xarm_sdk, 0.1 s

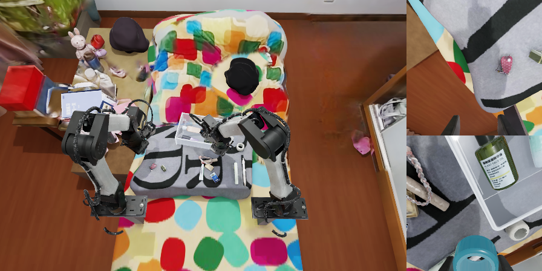R 282 -103 108, 15 -11 -98, 81 -56 19, 38. L 259 277 134, -1 1 -100, -58 -82 0, 34. Camera -188 -24 1132, 47 1 -88, 1 -100 -1
right.set_servo_cartesian([282.2, -103.4, 107.8, 169.1, 0.1, 55.1])
right.set_gripper_position(342)
left.set_servo_cartesian([259.0, 277.0, 133.7, 179.9, 0.7, -35.1])
left.set_gripper_position(303)

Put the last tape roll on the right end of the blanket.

right.set_servo_cartesian([338.8, -158.8, 121.6, 177.6, 1.9, 37.2])
right.set_gripper_position(0)
left.set_servo_cartesian([258.8, 277.0, 133.7, 179.9, 0.7, -35.0])
left.set_gripper_position(293)
